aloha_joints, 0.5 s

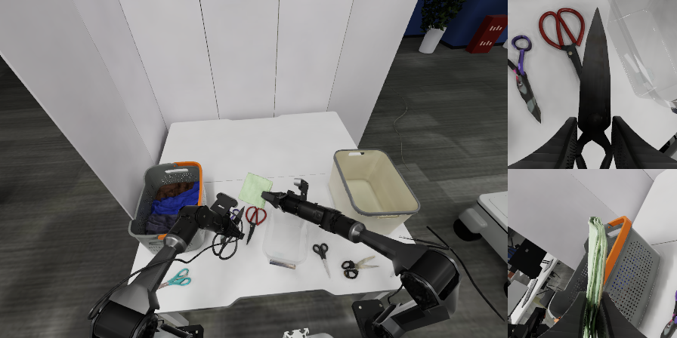R joints 32 91 -57 -50 -31 95, 367 11 315, 58 81 -13, 42 -44 -79, 7. L joints -23 81 -65 -17 54 23, 300 137 233, 32 -36 -88, -63 -77 9, 26. Camera -94 70 936, 69 -3 -73, -7 -100 -3
[-0.398, 1.408, -1.128, -0.300, 0.938, 0.405, 0.26, 0.561, 1.593, -0.993, -0.872, -0.533, 1.663, 0.07]

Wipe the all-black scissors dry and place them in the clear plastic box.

[-0.398, 1.408, -1.128, -0.300, 0.938, 0.405, 0.00, 0.762, 1.538, -0.951, -0.485, -0.393, 1.346, 0.00]
